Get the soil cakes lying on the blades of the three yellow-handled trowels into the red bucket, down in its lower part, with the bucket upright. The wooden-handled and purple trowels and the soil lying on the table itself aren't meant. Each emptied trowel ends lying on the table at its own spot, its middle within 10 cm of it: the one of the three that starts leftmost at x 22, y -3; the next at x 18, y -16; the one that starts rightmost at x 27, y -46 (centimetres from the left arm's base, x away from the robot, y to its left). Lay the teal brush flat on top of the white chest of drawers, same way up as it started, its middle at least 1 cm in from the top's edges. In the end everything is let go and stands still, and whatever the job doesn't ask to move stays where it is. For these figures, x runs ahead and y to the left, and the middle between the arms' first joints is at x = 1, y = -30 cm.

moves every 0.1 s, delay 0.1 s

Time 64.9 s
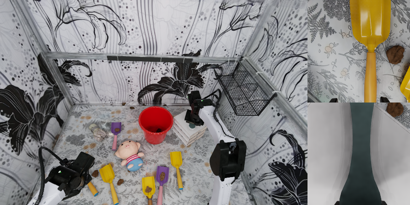C546 R563683383513595530593498465036 L419695303475594523569500573041

R493501505501496501490
R493501505501496501490
R493501505501497501490
R493501505501497502490
R494501504501497501490
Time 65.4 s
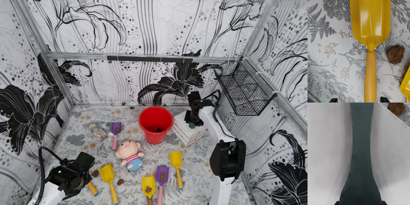C546 R562683384512594531594499466036 L419695303475594523569500573041

R496501503
R498501502
R499502501
R500502501
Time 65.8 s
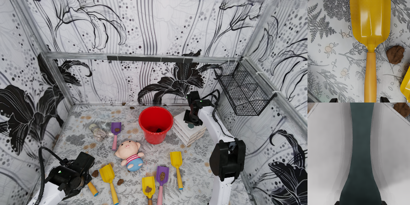C546 R561683384511594532595500468036 L419695303475594523569500573041

hold
hold
hold
hold
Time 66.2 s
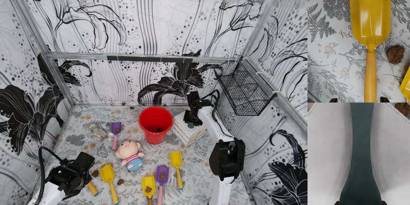C546 R561684385511594531595499468036 L419695303475594523569500573041

hold
R501499500500501500518
R500499500500501500518
R500499500500500500517
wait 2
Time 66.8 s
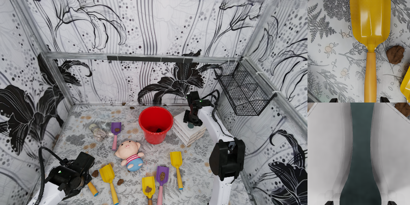C546 R561684385511594531595499468053 L419695303475594523569500573041

hold
hold
R501495494497500500500
R502489490495501500500
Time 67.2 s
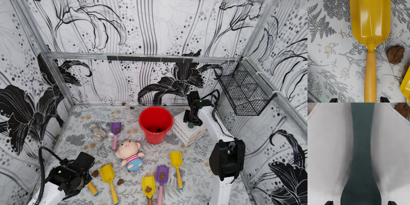C546 R561683385511594531595499468053 L419695303475594523569500573041

R502477486495501500500
R502470483496500500500
R503467475497500500500
R503467468
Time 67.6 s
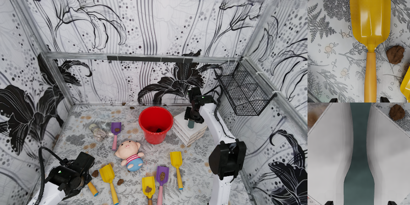C546 R562674383511594531595499468053 L419695303475594523569500573041

R502470468499500500500
R502465473503500501500
R501470482505500501500
R501480487503500501500
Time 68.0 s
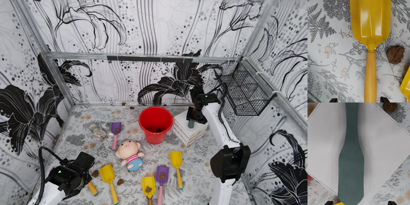C546 R562667377511594531595499468053 L419695303475594523569500573041

R500491491
R500495493
R500494494
R500494494
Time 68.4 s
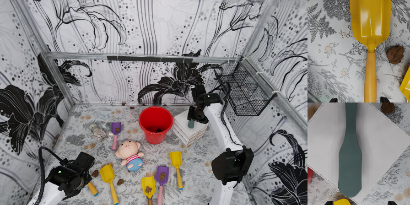C546 R563667376511594531595499468053 L419695303475594523569500573041

R500494494
R500494495
R500495496
R500499498
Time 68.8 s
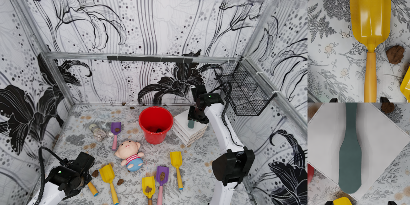C546 R562664375511594532595500468053 L419695303475594523569500573041

R500503499
R500505500
R500504500
R500502501
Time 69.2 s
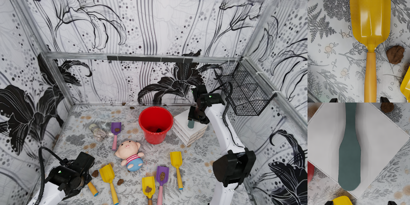C546 R563665374511594531595500468053 L419695303475594523569500573041

hold
hold
hold
hold
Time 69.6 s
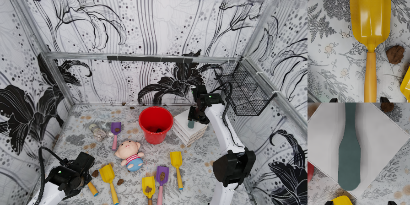C546 R563665374511594531595500468053 L419695303475594523569500573041

hold
hold
hold
hold
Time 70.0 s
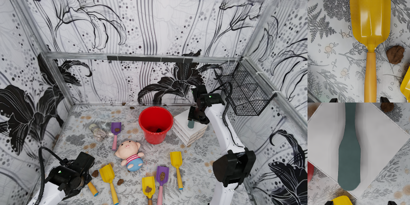C546 R563665374511594531595500468053 L419695303475594523569500573041

hold
hold
hold
hold
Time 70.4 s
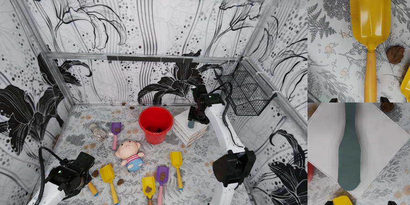C546 R563665374511594531595500468053 L419695303475594523569500573041

done
